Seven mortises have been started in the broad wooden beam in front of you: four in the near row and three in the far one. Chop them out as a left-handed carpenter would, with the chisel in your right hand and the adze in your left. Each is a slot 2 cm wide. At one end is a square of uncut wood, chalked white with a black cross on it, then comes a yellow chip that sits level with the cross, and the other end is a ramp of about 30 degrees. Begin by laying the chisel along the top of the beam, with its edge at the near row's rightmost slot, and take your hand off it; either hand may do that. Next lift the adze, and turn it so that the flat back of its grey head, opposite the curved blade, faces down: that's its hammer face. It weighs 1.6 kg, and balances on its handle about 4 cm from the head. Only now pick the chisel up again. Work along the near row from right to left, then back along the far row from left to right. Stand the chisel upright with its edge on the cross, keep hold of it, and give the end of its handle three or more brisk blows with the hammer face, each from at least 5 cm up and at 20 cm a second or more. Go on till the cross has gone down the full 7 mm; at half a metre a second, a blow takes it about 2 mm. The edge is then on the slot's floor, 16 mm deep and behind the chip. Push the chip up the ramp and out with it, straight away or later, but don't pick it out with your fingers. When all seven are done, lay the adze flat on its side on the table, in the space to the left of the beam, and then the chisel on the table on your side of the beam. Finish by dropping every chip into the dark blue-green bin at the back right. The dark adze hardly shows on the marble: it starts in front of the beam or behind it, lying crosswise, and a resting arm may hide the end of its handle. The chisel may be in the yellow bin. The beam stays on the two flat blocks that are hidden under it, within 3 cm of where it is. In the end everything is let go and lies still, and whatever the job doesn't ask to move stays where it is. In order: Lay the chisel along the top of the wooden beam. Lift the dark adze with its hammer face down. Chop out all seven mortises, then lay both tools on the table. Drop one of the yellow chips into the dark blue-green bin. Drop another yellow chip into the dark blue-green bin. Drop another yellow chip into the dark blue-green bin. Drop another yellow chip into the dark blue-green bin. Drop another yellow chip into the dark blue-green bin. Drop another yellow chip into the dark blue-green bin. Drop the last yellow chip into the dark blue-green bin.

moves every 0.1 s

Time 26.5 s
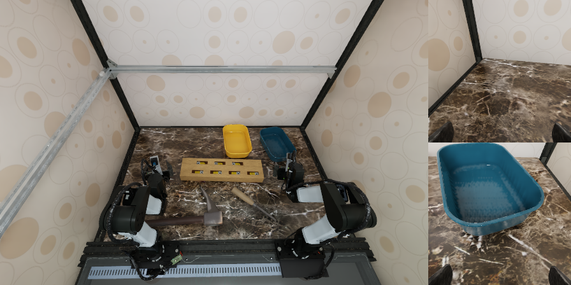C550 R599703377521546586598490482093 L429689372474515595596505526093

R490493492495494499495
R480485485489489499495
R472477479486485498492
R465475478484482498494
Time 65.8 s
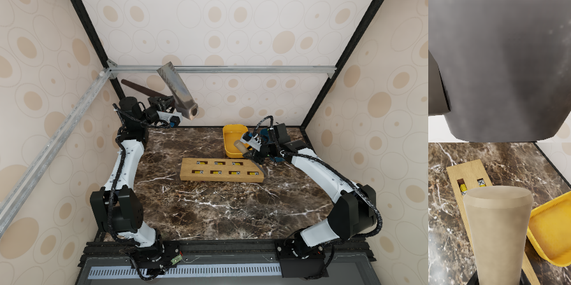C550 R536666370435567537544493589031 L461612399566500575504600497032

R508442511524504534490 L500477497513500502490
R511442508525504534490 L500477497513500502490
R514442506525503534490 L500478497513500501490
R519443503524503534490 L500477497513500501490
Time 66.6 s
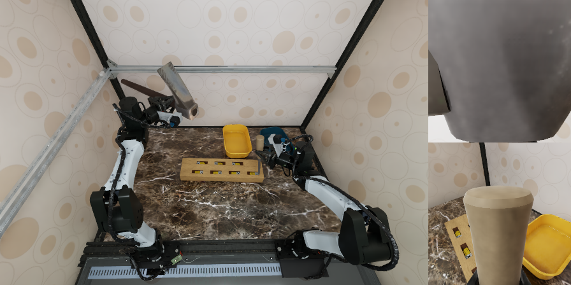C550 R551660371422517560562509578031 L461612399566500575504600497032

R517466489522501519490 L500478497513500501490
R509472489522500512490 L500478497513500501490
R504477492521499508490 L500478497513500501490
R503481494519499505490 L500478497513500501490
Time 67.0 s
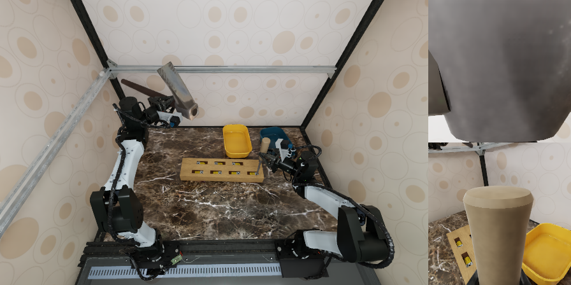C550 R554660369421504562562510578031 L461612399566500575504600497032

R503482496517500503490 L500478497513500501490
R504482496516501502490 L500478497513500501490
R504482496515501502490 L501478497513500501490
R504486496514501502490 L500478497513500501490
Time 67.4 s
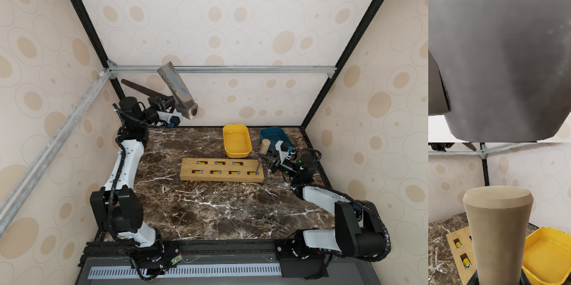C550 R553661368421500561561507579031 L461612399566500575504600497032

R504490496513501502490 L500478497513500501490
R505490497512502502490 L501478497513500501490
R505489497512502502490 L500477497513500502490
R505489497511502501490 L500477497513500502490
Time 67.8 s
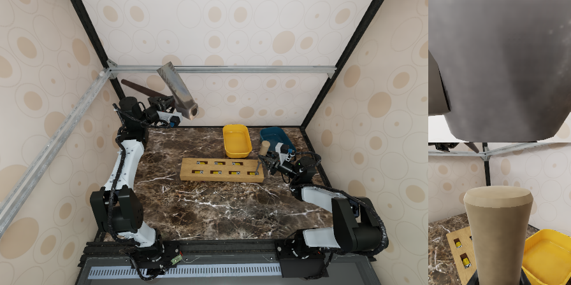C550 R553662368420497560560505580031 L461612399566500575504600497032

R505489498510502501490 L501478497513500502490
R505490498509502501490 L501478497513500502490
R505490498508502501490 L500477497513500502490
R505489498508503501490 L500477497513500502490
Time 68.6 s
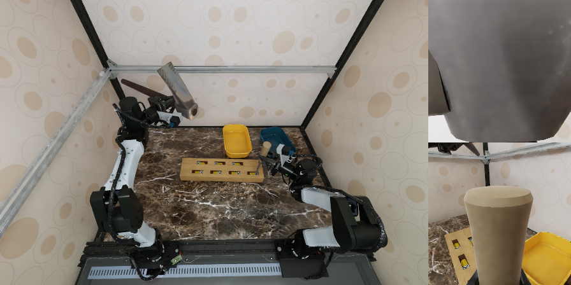C550 R554662367421494561561502580031 L461612399566500575504600497032

R502491501505501500490 L500478497513500501490
R500491500504500500490 L500478497513500501490
R499493500503500500490 L500478497513500501490
R499496500 L500478497513500501490
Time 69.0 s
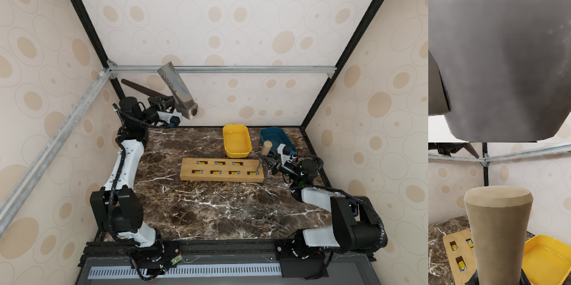C550 R555660367421493561561500579031 L461612399566500575503600497032

R499496500 L500478497513500501490
R499497500 L500478497513500501490
R499497500 L500478497513500501490
R500497500 L500478497513500501490
R500497500 L500478497513500501490
R500497500 L500478497513500501490
R500497500 L500478497513500501490
R500498500 L500478497513500501490
L500478497513500501490
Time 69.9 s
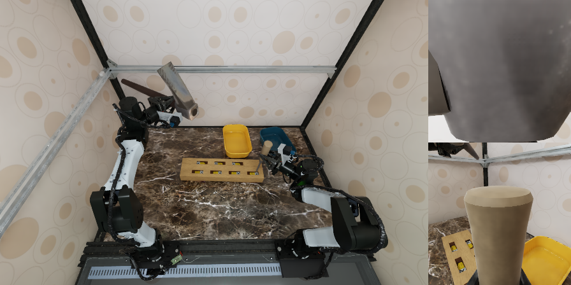C550 R555660367421492561561499579031 L461612399567500575504600497032

L500478497513500501490
L500478497513500501490
L514475493514500499490
L527473489514500497490
L537472485515500495490
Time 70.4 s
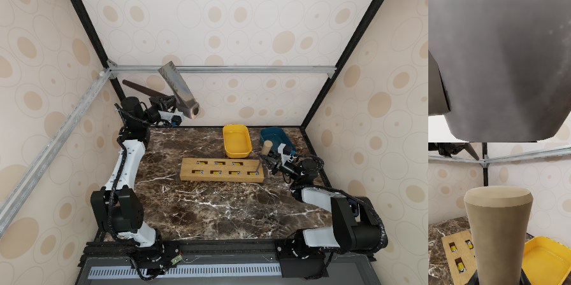C550 R555660367421492561561499579031 L464612399566499575506600496032

L544471481516500494490
L544466476517499493490
L539457473519497492490
L533445471522495490490
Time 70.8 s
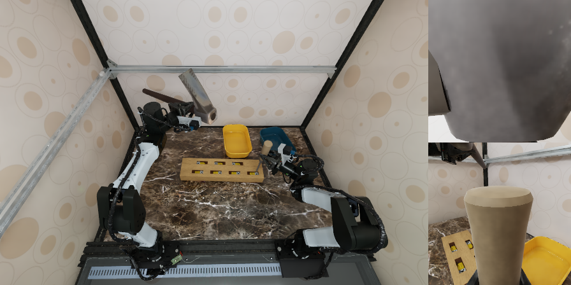C550 R555660367421492561561499579031 L482620398569503572509599488032

L529436469526494489490
L514432472528494490490
L502431474528495492490
L505430473528496490490
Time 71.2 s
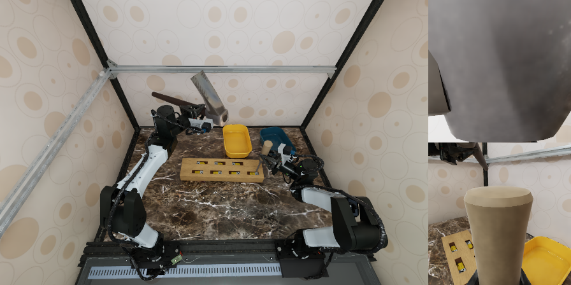C550 R555660367421492561561499579031 L491620395569501573511599488032

L500431475528495490490
L511431472528495488490
L510433470527498490490
L519433466527499488490
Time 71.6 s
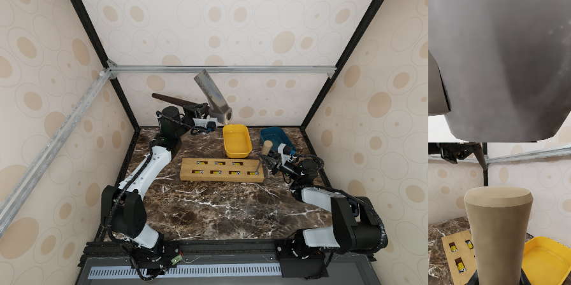C550 R555660367421492561561499579031 L496619395566499575513599490032

L511433468527499489490
L502433472527497489490
L505432472527497487490
L500432474527496487490
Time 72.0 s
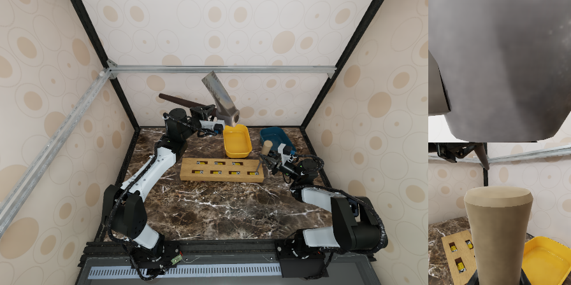C550 R555660367421492561561499579031 L502618392567498574514598490032

L508430473528495485490
L505432473527497486490
L514432470527498485490
L520433470527498483490
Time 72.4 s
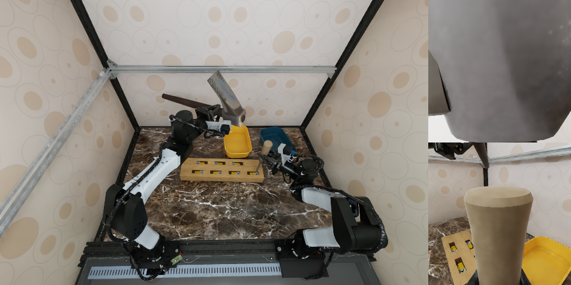C550 R555660367421492561561499579031 L508616390566494575517598493032

L526432470527497481490
L529433471527498480490
L529434473526497479490
L523434476524496479490
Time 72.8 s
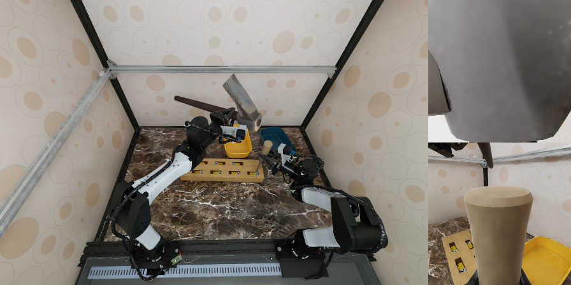C550 R555660367421492561561499579031 L523616384567489573520598496032

L515429479524495478490
L499422482525494479490
L486414483527494478490
L478408483528494478490
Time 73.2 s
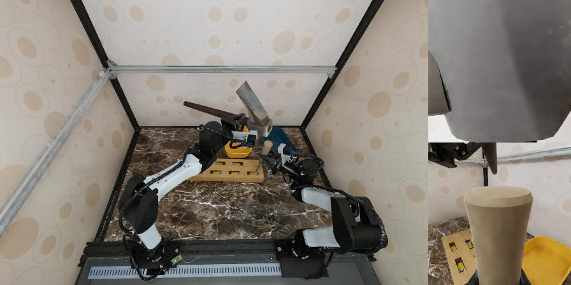C550 R555660367421492561561499579031 L532621383567492574519598493032

L475406483528494477490
L477407482528496478490
L479410481528497479490
L480414480527498479490
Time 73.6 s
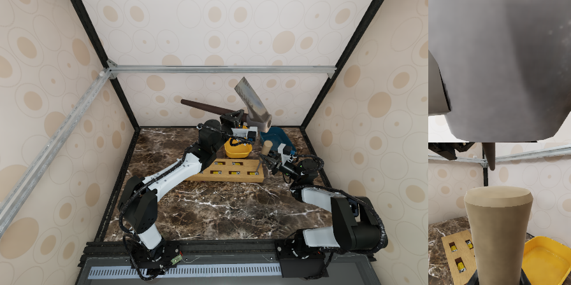C550 R555660367421492561561499579031 L530617384564489576521598496032

L482423480525499480490
L490432478523499480490
L492440479521500482490
L495444479520500482490
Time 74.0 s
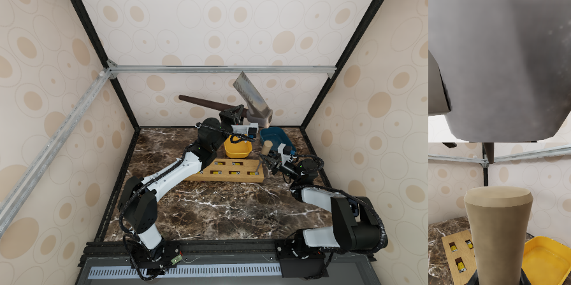C550 R555660367421492561561499579031 L529611384562482577524597503032

L500445478519501481490
L503447478519501481490
L504449479519502481490
L504453481518502482490
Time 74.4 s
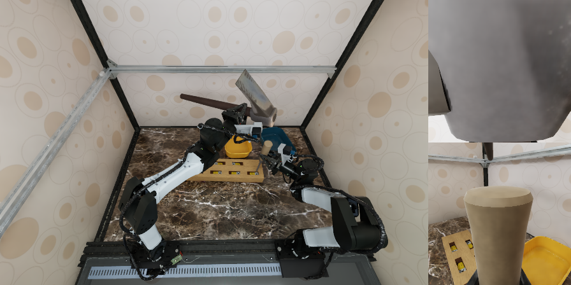C550 R555660367421492561561499579031 L532606381561477576527596506032

L504459485517502482490
L504464487516501483490
L504468489515501484490
L501471490514501485490
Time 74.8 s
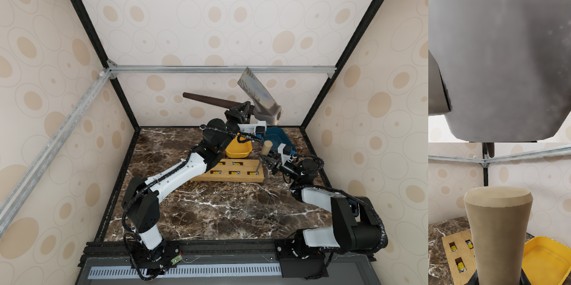C550 R555660367421492561561499579031 L534603380560473575531595509032

L499472489513501486490
L497470489513501486490
L496469488514502486490
L497469488514502486490
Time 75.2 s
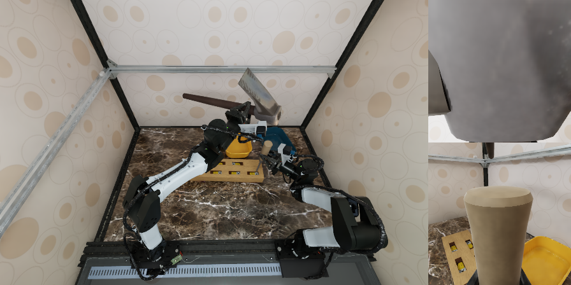C550 R555660367421492561561499579031 L534604380559474576531595509032

L497469487514502486490
L496468487514502486490
L494466486514502486490
L491462486515502486490
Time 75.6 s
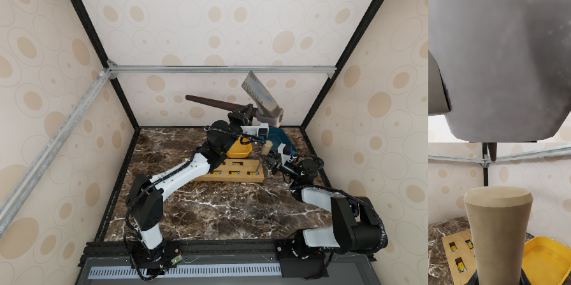C550 R555660367421492561561499579031 L537607381561475576529595507032

L487457486515501485490
L485454485516501484490
L484454485516500484490
L484454485516500484490
R501500501 L484454486515500484490
R503500501 L484454486515500484490
R503500501 L484454486515500484490
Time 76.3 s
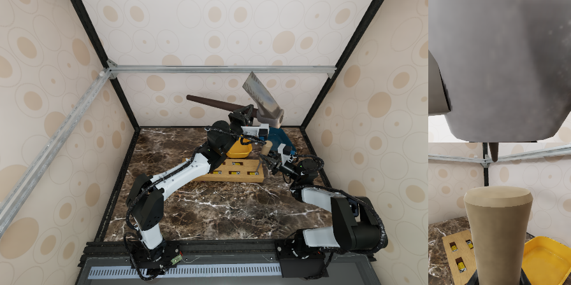C550 R555660367421492561561499579031 L538608381561476575529595507032

R505500502499500500490 L484454485515500484490
R504500502 L485454485515500484490
R503500502 L484455486515500484490
R502501501 L484455486515500484490
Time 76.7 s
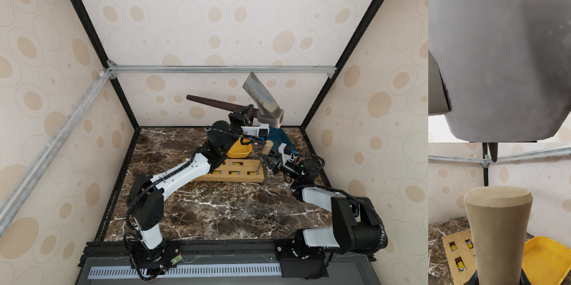C550 R555659367421492561561499579031 L538608381561476575529595507032

L485455486515500484490
R502501501 L485455485515500484490
L485455485515500484490
L485455486515500484490
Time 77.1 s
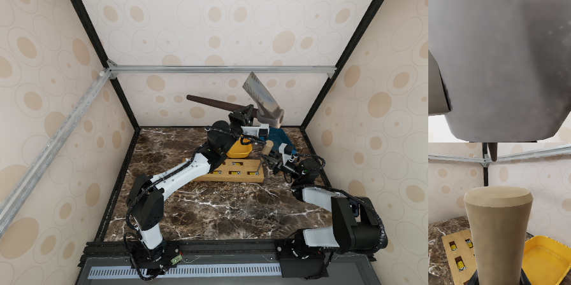C550 R556660367421493561561499579031 L538608381561476575529595507032

L485455486515500484490
R500503502 L485455486515500484490
R500506503498500500490 L485455486515500484490
R500506503 L485455486515500484490
R500508503497500500490 L485455486515500484490
R500510504496500500490 L485455486515500484490
R500510503496500500490 L485455486515500485490
